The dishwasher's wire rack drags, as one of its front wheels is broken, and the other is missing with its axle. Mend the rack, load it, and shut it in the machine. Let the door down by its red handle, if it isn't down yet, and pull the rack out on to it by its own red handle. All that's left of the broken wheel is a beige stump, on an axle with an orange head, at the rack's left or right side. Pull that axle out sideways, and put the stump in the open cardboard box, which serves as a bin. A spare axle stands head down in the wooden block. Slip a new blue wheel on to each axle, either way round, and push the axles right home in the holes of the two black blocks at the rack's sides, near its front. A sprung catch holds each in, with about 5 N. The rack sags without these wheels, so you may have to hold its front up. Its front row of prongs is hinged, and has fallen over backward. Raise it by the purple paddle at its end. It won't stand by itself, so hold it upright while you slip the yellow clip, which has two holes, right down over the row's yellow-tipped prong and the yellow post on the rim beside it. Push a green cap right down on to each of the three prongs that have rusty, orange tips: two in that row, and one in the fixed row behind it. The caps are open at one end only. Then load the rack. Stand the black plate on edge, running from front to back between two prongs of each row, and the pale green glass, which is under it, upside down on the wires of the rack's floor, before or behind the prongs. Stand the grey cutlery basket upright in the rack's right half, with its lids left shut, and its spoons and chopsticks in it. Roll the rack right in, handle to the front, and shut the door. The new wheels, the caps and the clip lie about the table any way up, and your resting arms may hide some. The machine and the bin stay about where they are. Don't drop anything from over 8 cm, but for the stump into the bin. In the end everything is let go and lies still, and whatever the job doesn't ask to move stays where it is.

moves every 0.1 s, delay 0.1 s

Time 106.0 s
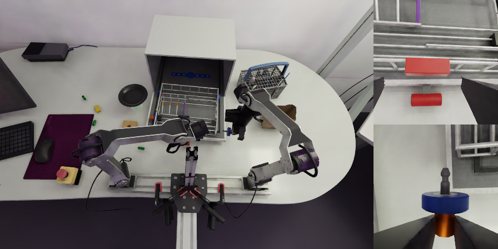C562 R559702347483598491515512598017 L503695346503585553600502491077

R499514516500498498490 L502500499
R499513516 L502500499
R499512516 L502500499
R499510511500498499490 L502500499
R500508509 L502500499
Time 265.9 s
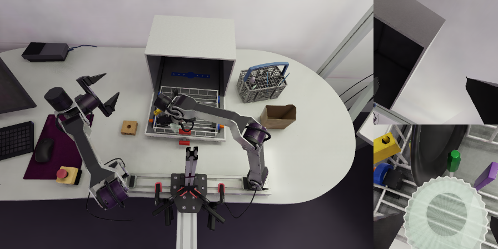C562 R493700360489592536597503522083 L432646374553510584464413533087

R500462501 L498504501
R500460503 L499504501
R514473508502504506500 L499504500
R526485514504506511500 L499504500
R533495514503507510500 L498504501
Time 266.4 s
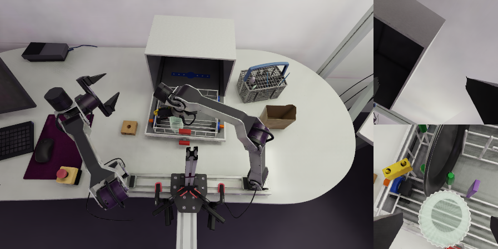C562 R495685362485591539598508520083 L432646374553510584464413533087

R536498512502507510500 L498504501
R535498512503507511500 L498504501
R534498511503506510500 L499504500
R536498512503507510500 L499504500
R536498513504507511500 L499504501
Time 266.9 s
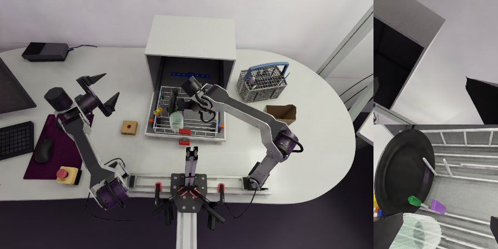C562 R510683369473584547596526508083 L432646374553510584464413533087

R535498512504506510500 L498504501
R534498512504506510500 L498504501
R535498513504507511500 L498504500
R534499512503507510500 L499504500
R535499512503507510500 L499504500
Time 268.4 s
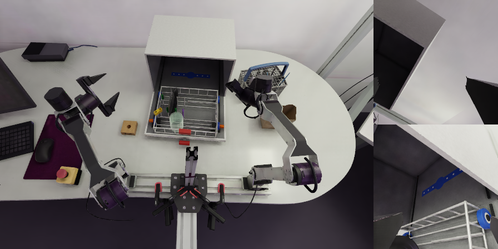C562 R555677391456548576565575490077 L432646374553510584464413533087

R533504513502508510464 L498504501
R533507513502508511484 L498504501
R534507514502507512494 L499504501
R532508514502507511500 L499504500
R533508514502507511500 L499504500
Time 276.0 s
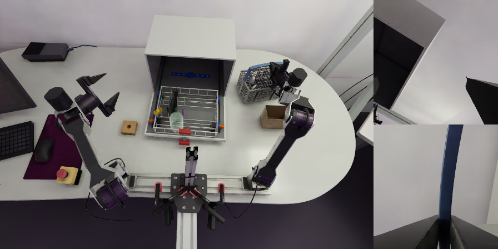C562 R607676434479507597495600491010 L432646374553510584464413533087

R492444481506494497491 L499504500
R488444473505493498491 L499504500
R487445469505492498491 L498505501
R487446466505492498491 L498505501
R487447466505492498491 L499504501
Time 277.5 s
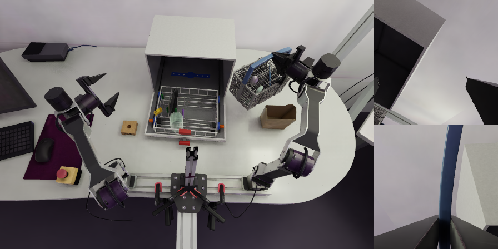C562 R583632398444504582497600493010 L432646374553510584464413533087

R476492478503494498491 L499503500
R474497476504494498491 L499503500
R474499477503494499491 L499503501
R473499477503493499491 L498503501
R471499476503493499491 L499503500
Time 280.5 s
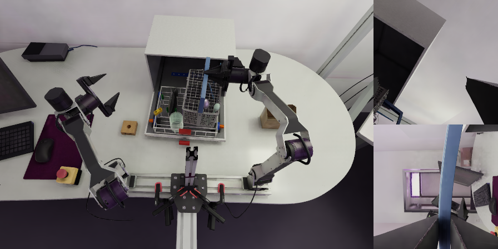C562 R519639378401501511501600495009 L432647373553510584463413534087

R500494500503500501491 L499502500
R501494500503500501491 L499502501
R501495500 L499502501
R501496500 L499502500
R501496500 L499502500
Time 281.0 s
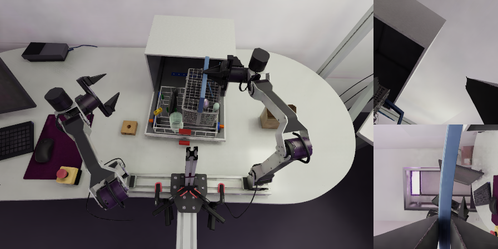C562 R518639378401501510501600497009 L432647373553510584463413534087

R501496500 L499502500
R502495500 L499502501
R501496500 L499502501
R501497500 L499502500
R501496499 L499502500
R501496500
R501497500 L499502500
R501497500
R501497500
R502499502501498499491
R503503504500496498491
R502510505499496498491
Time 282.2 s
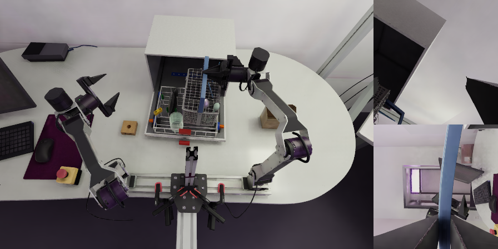C562 R518639378400501508501600497009 L432647373553511584463413534087

R502516505
R501521503
R501525501
R501525500
R502523500
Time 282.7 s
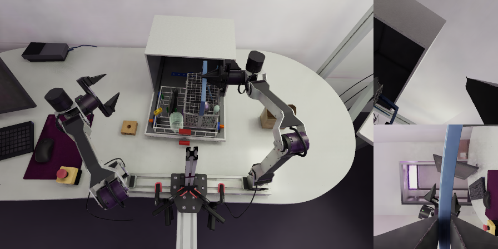C562 R518647379400503505502600496009 L432647373553511584463413534087

R502517500
R501513500
R501511500
R501510500
R501508500
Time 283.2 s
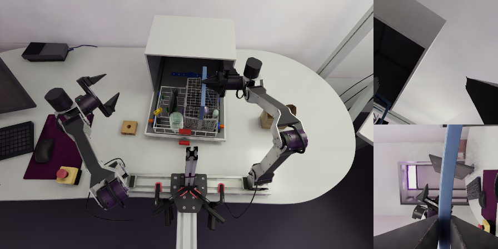C562 R519655379400503505503600496009 L432647373553511584463413534087

R501507499
R501507500
R501508500
R501507500
R501504500
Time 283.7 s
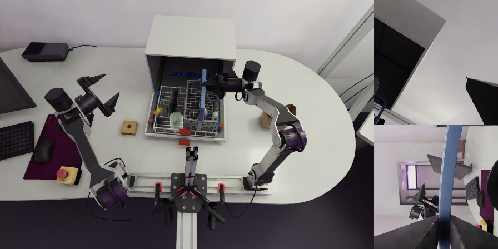C562 R519658379400503505502600496009 L432647373553511584463413534087

R501503500
R501502500
R501502500
R501502500
R501502500
R501502500
R501502501
hold
R501501501501500499519 L510508495500503507500
R501501500501500499519 L521516491500507515500
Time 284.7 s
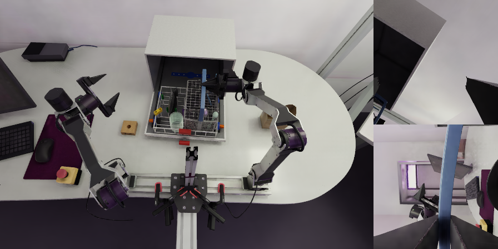C562 R519658379400503505503600499012 L432648373552512584467411533087

R501501500498500500515 L527518488499509516500
L530517487499510516500
R511500500 L530517486500509517500
R522501499 L530517486500510518500
R530497501498506499500 L531516485500511518500
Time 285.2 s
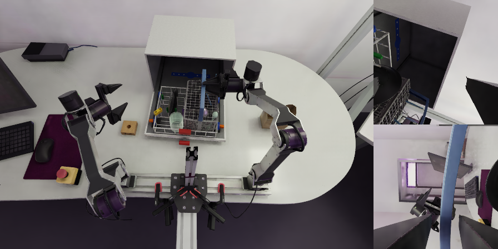C562 R521658379400502504502600499027 L443657368556528578497407536087

R530491501498511500500 L531518486500510517500
R529486499499516500500 L531518485500510517500
R529487499499519500500 L532519484500511517500
R527493497502518498500 L532519484500512517500
R524500498505516496500 L532519484500512517500
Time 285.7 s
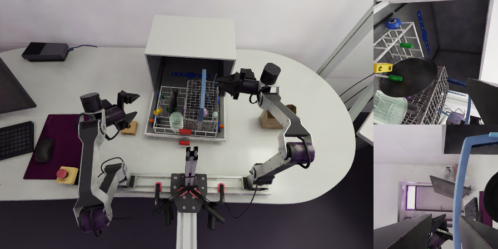C562 R535653380404503526503600500027 L456666363555546570531411535087

R526508499502517497500 L532519484500512518500
R529513500498519500500 L532519484500512518500
R532515499497520502500 L533519483500513517460
R532516499496520503500 L533520483499513517460
R532516499496520503500 L532521483499512518460
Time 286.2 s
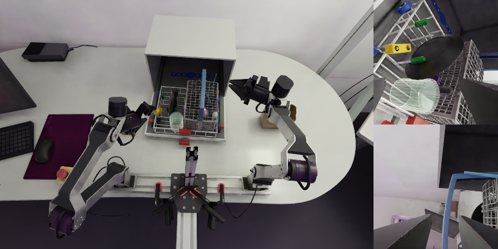C562 R548656381417504555506600502027 L469675357547562563561426527065

R532516499496519503500 L532522483498512518472
R532516499497519503500 L533521483498512518484
R533516500497520504500 L532521483498512518494
R519512499497512503500 L532520484499512518500
R506507498497504502500 L531521484499511518500
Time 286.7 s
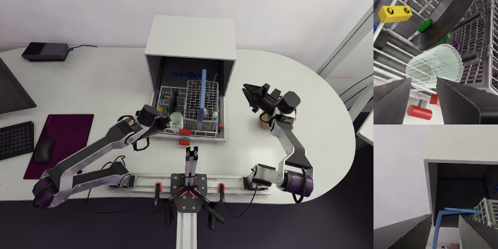C562 R563662382438503578502600498027 L482686350535575556585449516028

R500503499 L531521484499511519500
R500502500 L531521485499511519500
R500503500 L521514490499507511500
R500503500 L518513491499506510500
R500503500 L517511491499505511500
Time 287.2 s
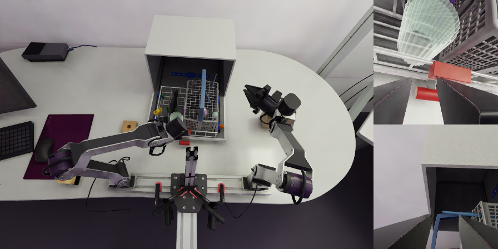C562 R564663382439503580502600498027 L493695344520583551597475503028

R500503500 L520511491499506511500
R500503500 L513508494500504507500
R500502500 L511506495500503506500
L510506495500503506500
L511505495500503505500
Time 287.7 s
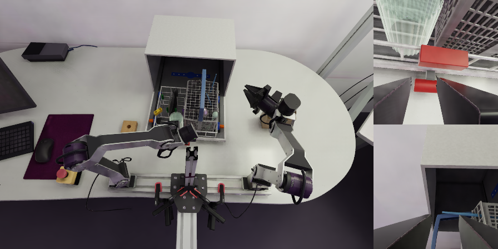C562 R564663382440503580501600497027 L499699342513586550599487496028

L509505495500502505500
L508504496500502504500
L508504497500502504500
L508504497500502504500
L507503496500502504500
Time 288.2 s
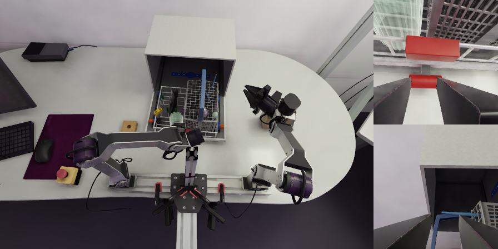C562 R564663382440503580500600496027 L502702340508587550600495493028

L505501497
L503500498
L502499500
L502499500
L502499499
L502498499
L502498500
L502498500
L502499499
L502499499
L502499499
L502499500
L502499500
L502499500
L502498500
L503499509
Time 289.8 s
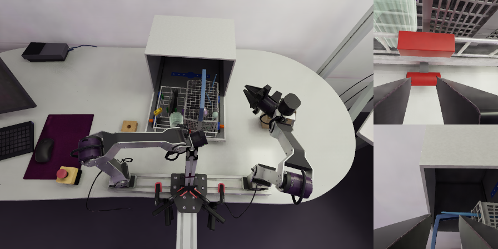C562 R564663382440503580500600496027 L503703340506587549600498492028

L504499518501500499500
L503500522
L503500521502499499500
L503500527503500499500
L503500534504500499500
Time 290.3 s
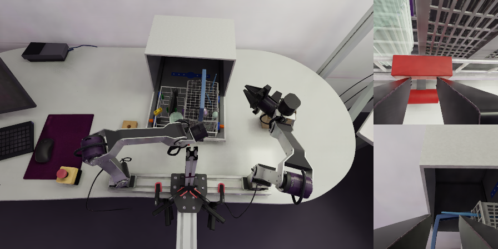C562 R564663382440503580500600496027 L505703347507586551599499489028

L502499541506498498500
L502499542506498499500
L501500529504498499500
L501500530504498499500
L501500534505499500500
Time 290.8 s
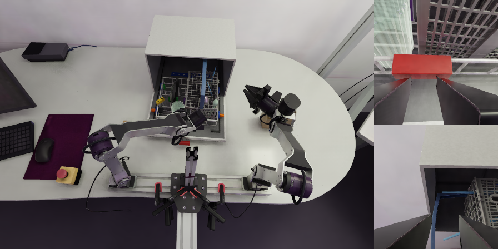C562 R564663382440503580500600496027 L506702363508581558599498489028

L501499529504498499500
L500499531505498499500
L502499534505500500500
L501500528504499499500
L501499531505498499500
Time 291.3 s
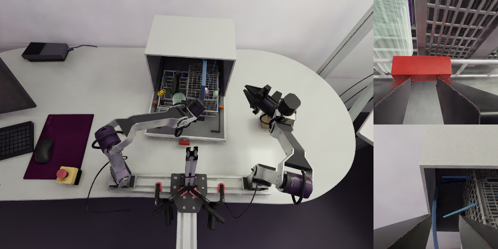C562 R564663382440503580500600496027 L507702377508577564600498490028

L501500535505499500500
L501499529504499499500
L501499531504498499500
L502500534505499499500
L502499527504499499500
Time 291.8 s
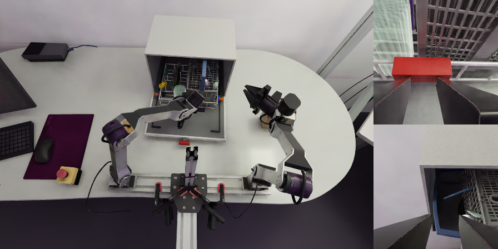C562 R564663382440503580500600496027 L508702389507573568600499490028

L500500527504499499500
L501500529504500499500
L502499533505500499500
L501499534505499499500
L501500529504499499500
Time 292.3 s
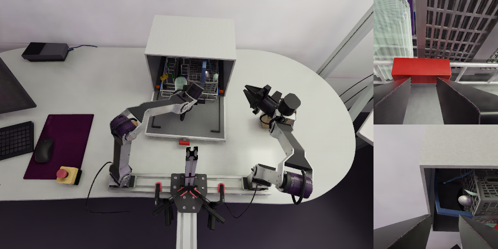C562 R564663382440503580500600496027 L509702402508568573600499491028

L501500527504500499500
L501500517
L500500515
L501499515502500499500
L501499512
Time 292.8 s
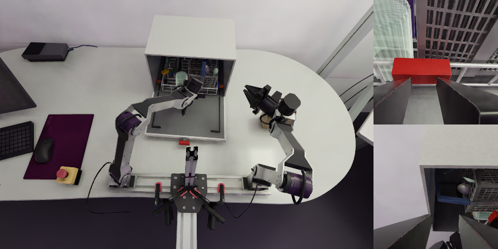C562 R564663382440503580500600496027 L509702411508564576600499491028

L500499512
L500499511
L500498512502500499500
L500498508
L500499508
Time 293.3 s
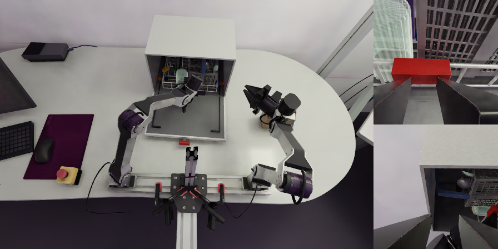C562 R564663382440503580500600496027 L510702415508563577600498491028

L500498509
L499498510
L499499510501500500500
L499499507
L499499504
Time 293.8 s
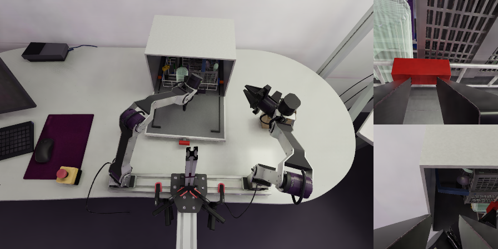C562 R564663382440503580500600496027 L510702418508562578600498491028

L499498504
L499498504
L499498504
L499498503
L499498504
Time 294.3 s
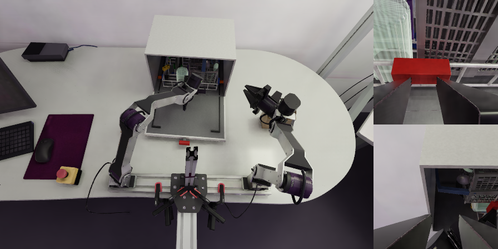C562 R564663382440503580500600496027 L510702418508562578600498491028

L499498504
L499498503
L499498503
L499498504
L499498504
L499498503
L498495489
L497492474
L497492468
L500494463497501500500
L500499460494501500500
L498502458493501500500
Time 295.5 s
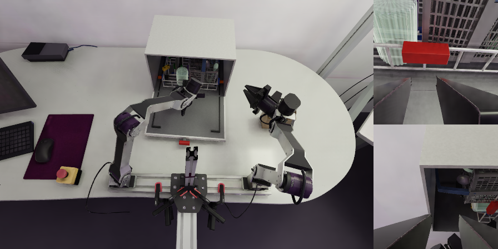C562 R564663382440503580500600496027 L508700408508563577600498492028

L499502471495501500500
L498503471495501501500
L498505466493500501500
L498506457491501501500
L500503469494501501500
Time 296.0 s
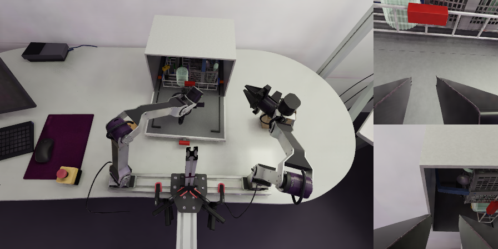C562 R564663382440503580500600496027 L507703391507572569600498493028

L499502470495501500500
L498505465493501500500
L498507457491502501500
L499504469494501501500
L499503470494501500500
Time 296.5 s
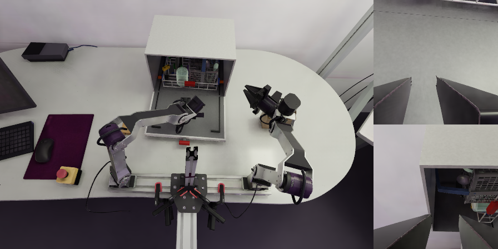C562 R564663382440503580500600496027 L506705378506578562600498493028

L498505465493501500500
L498506457491502501500
L499504469494501501500
L499503470494501501540
L497505465493501500540
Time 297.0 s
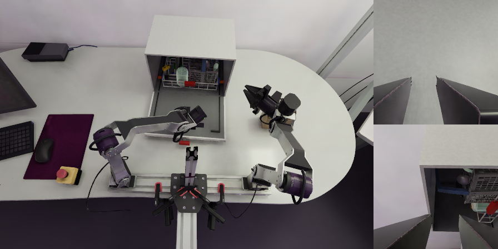C562 R564663382440503580500600496027 L506706364506584553600497493034

L497506460492502501535
L497504470494501501516
L498503474495501501506
L498504476495501500500
L498504477495501500500
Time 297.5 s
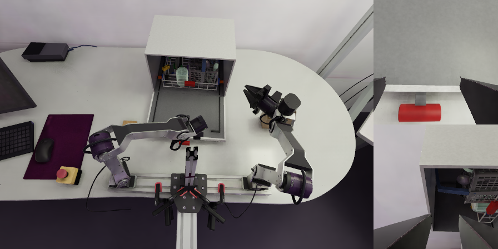C562 R564663382440503580500600496027 L505708351506589545600497493075

L498503481496501501500
L498502484497501501500
L498502486497501500500
L498502488
L498502489497500501500
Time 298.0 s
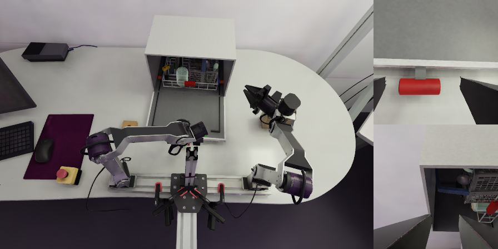C562 R564663382440503580500600496027 L504709344506591540600497492075

L498502489
L498502489
L499502491498500500500
L499501494
L498501497
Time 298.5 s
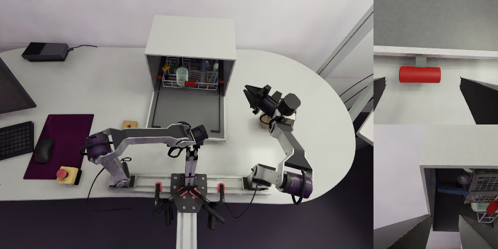C562 R564663382440503580500600496027 L504710340506592538600497492075

L499501497
L499501498
L499500498
L499500497
L499501497
L498501498
L499501498
L499500498
L499500498
L499501498
L499501497
L498512501
L498523505
L496527505
L494528505
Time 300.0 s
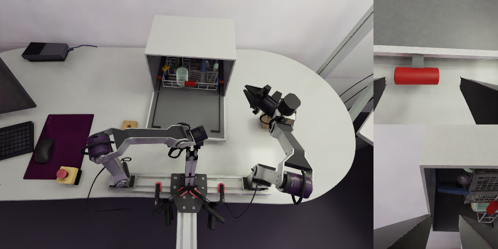C562 R564663382440503580500600496027 L505715342507592538600496492075

L495522504
L496519504
L497511501
L497506499
L498502498499501501460
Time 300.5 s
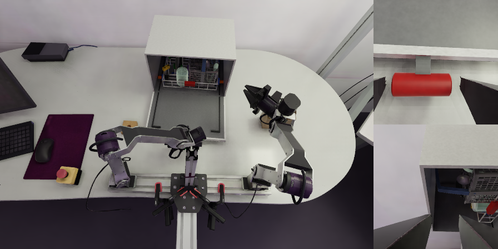C562 R564663382440503580500600496027 L504721344506592538600497492075

L499501499499501500460
L499501499500501500460
L500501499500500500460
L500501499499500500460
L500501499499500500460
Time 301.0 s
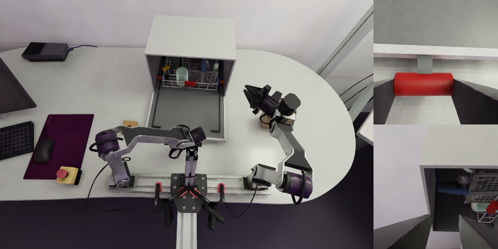C562 R564663382440503580500600496027 L504722344505592538600498492052

L499480500503500500490
L499459501507500499490
L498443506510500499490
L498436511511500499490
L500437515508500499490
